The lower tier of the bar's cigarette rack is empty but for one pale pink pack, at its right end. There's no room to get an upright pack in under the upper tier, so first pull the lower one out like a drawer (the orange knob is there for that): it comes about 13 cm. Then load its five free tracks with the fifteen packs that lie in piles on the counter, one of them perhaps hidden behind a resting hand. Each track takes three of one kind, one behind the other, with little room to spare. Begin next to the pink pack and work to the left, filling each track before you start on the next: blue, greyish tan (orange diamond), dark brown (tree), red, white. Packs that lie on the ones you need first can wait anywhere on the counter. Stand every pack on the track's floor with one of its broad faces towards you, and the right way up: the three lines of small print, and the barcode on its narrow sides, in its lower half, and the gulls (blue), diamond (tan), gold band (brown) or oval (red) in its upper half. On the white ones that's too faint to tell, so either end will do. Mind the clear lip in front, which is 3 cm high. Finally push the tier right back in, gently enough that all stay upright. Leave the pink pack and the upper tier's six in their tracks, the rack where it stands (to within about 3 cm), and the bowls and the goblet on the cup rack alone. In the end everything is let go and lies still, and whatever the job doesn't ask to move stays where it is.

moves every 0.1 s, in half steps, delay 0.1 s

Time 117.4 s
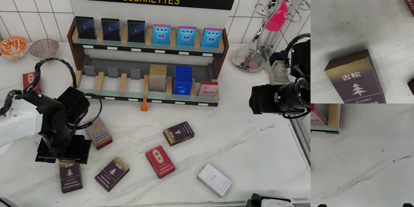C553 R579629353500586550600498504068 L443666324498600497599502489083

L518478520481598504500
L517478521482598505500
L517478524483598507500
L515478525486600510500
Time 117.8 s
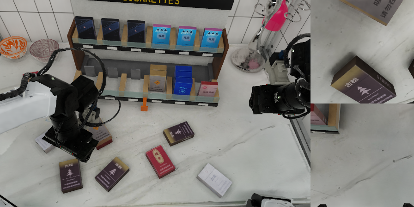C553 R579629353500586550600498504068 L445663330493599491584501446083

L513478526486600513500
L511478527488598514500
L511478530490598515500
L512478532490598515500
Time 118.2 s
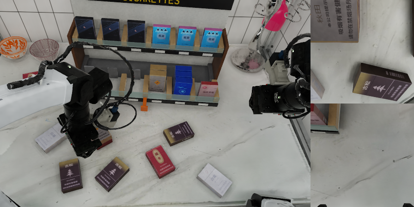C553 R579629353500586550600498504068 L449659337484599493549502413083

L513478533491598516500
L515480535493600517500
L515480535495600518500
L517480536495600518500
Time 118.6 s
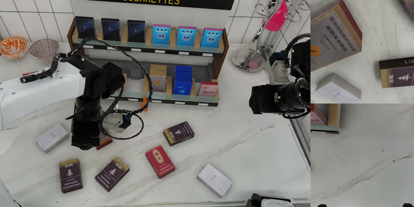C553 R579629353500586550600498504068 L453655344477597502503503400083

L520480541498598518500
L522482542500598517500
L528484544504596515500
L534484550509594511500
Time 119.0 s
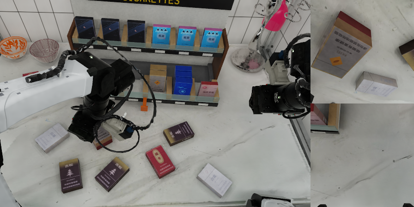C553 R579629353500586550600498504068 L457652350473595514456501410083

L533494547510580507500
L529502539509566504500
L514512522507544505500
L505520506502528504500
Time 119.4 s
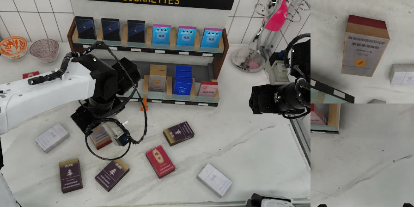C553 R579629353500586550600498504068 L462652356477594526426501433083

L503510502502516501500
L505502503504510498500
L507494505504506498500
L503494502
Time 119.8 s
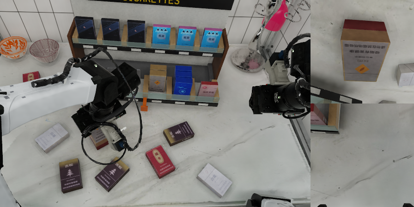C553 R579629353500586550600498504068 L463655356477593528421499439083

L503494502
L503494502
L502494501
L502496501
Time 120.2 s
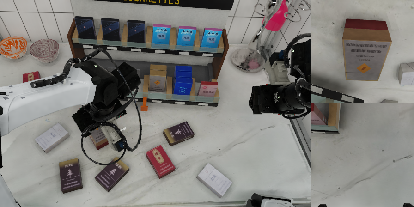C553 R579629353500586550600498504068 L463655356478593529420499440083

hold
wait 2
L496502495498492499500
L492502490497484498500
L489502485495464497500
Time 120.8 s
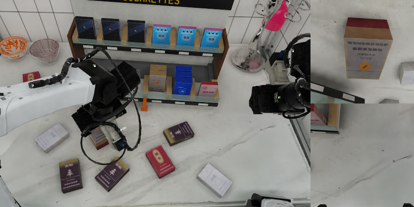C553 R579629353500586550600498504068 L463654357478593530420501440083

L484500481491446496500
L487498484490428493500
L491500489490416493500
L489508488489408495500
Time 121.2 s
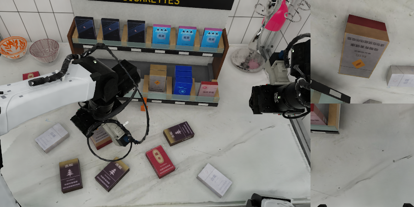C553 R579629353500586550600498504068 L462652355475594525435503424083

L486510485489404495500
L485508483491400496500
L485504483491400496500
L486506481491400499500
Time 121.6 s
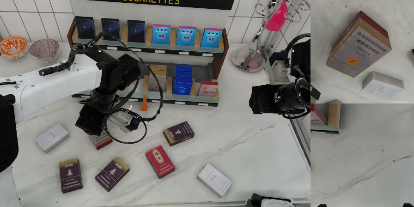C553 R579629353500586550600498504068 L459652355471595512473504404083

L486508481490400500500
L486508481490398500500
L488508482489398502500
L489506485491398503500
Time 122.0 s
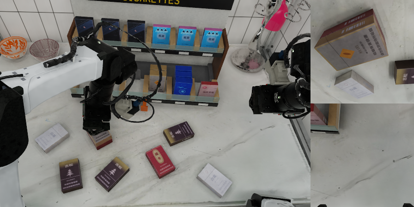C553 R579629353500586550600498504068 L456652353471596499518504402083

L490506486491400503500
L494506488490400500500
L494506491490400500500
L495506497490400500500
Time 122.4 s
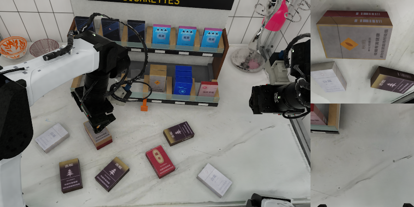C553 R579629353500586550600498504068 L454652351476596486560503420083

L497506501490400500500
L499504502490400500500
L501504503490398500500
L502502504487398501500
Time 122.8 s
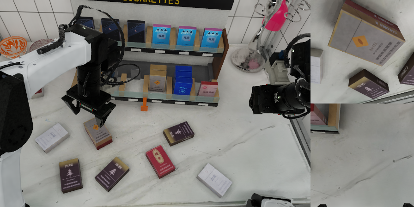C553 R579629353500586550600498504068 L453651351487597478589502455083

L505502503487398501500
L509500504484400501500
L514500505483400500500
L518502512483402496500
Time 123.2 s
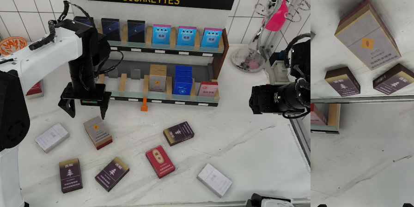C553 R579629353500586550600498504068 L455650351499596473600500499083

L519506518485406494500
L517516517485420494500
L516526516487434494500
L509534504485454497500
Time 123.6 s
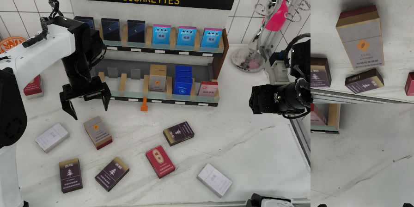C553 R579629353500586550600498504068 L458649353513595473592498539083

L502538494484470499500
L501528496488480499500
L499520497490486500500
L500514500493490500500
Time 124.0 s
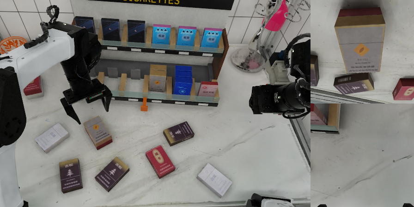C553 R579629353500586550600498504068 L459653352518594472586499550083

L498512499493492500500
L498512499493492500500
L497512498492492502500
L498512496492494502500
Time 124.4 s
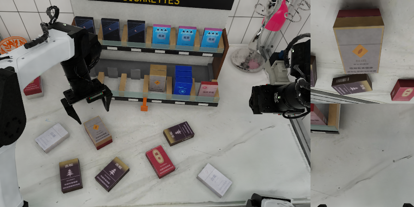C553 R579629353500586550600498504068 L459653353518594472585499552083

L498512496492496502500
L498510496494498501500
L498504496
hold
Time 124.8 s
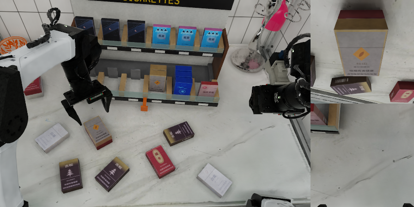C553 R579629353500586550600498504068 L459655353519594470584500554083

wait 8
L503502507503500499500
L505506513507500497500
L508526520509500497500
L509546526511500495500
L509566523509500497500
L508578520507500497500
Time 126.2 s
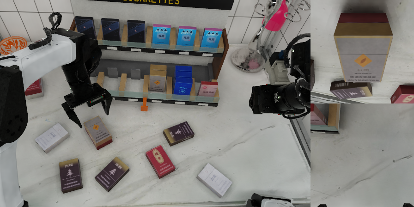C553 R579629353500586550600498504068 L459658352519594470584500554083

L506578512504500498500
L506570509501500498500
L505548511
L506532512504500498500
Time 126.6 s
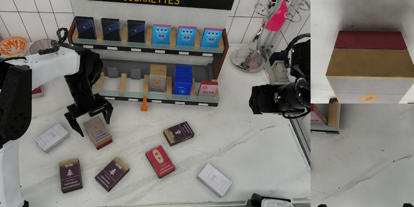C553 R579629353500586550600498504068 L458669351518593468584502554083

L505518513
L505512513
L505510511
L505510511
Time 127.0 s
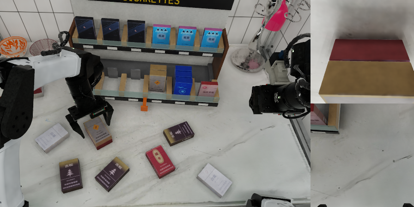C553 R579629353500586550600498504068 L458671351518593468584502554083

L505510511
L504508508
L504504505
L502500504
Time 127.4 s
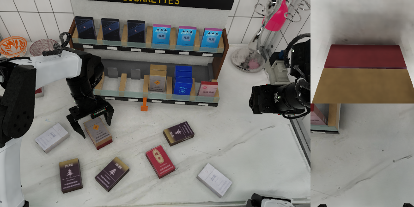C553 R579629353500586550600498504068 L459672352519593469584501554083

hold
hold
hold
L500498500500500500460
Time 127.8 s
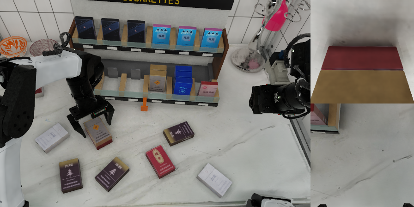C553 R579629353500586550600498504068 L459672352519593469584501554083

L500498500500500500460
L500498500500500500476
L500500500500500500492
L500500500500500500492
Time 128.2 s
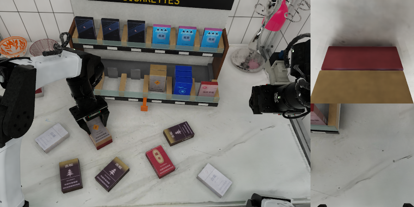C553 R579629353500586550600498504068 L459672352519593469584501554049

L500498500500500500492
L498494496499500502490
L496490492496500502490
L496476499503500509490
L497460508510500517490
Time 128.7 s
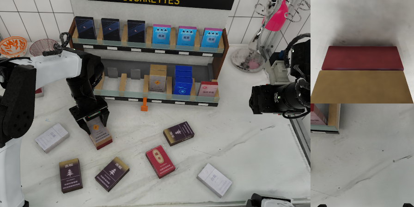C553 R579629353500586550600498504068 L459672352519593469584501554049

L509438536532506527490
L524420558554510535490
L545406572573518538490
L558396581588522539490
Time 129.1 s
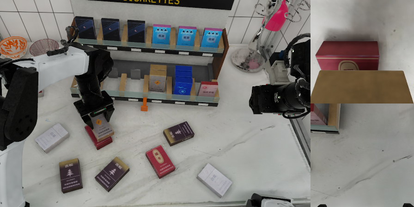C553 R579629353500586550600498504068 L462668356507598480586504551049

L570392592595522534490
L576392598600522530490
L579384603608520523490
L585372605612520517490
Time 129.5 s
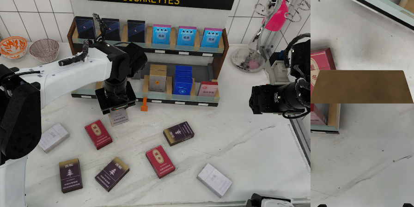C553 R579629353500586550600498504068 L474660362493599513593502537049

L592358602618520509490
L597350596620520502490
L593346584620518498490
L594336575622518489490
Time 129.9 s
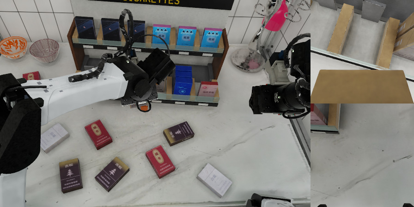C553 R579629353500586550600498504068 L491650374493578562598493519049

L586342559615516485490
L576344545608516480490
L554388542586512484490
L533434540566508489490
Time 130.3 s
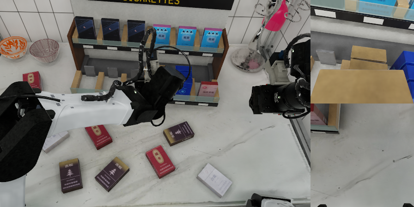C553 R579629353500586550600498504068 L503643381506544589599489499049

L513482541541500497490
L503524538521498505490
L490524532510494507490
L486510524507494505490
